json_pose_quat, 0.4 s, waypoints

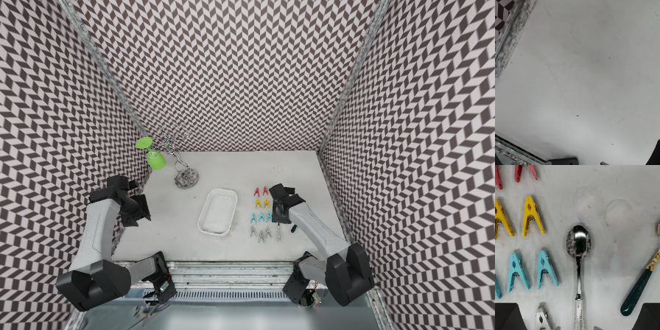R 203 -225 82, 33 -4 -94, -12 -99 0, 33. L 175 374 162, 22 14 -97, 48 -88 -2, 49. Camera -113 -88 881, 64 2 -77, 0 -100 -2
{"right": {"position": [0.203, -0.225, 0.082], "rotation": [0.011, 0.984, -0.061, 0.167], "gripper": 0.033}, "left": {"position": [0.175, 0.374, 0.162], "rotation": [0.040, -0.962, -0.242, -0.122], "gripper": 0.049}}

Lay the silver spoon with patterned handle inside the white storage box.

{"left": {"position": [0.174, 0.388, 0.176], "rotation": [0.042, -0.955, -0.255, -0.148], "gripper": 0.048}}
